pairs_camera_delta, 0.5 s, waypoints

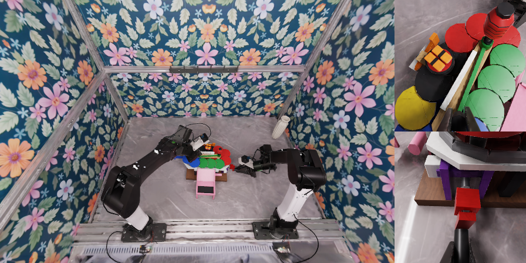R 237 222 929, -85 29 44, 7 -77 64, 16. L 11 115 848, 58 25 78, 45 70 -56, 14. Camera 883, 0 -64 -77

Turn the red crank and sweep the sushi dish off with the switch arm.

R: position x=+1 y=-1 z=+0 rotation rx=+0.4 ry=+0.2 rz=-0.4 grip=-7 | L: position x=+15 y=+38 z=-31 rotation rx=-0.7 ry=+0.0 rz=+0.6 grip=-7
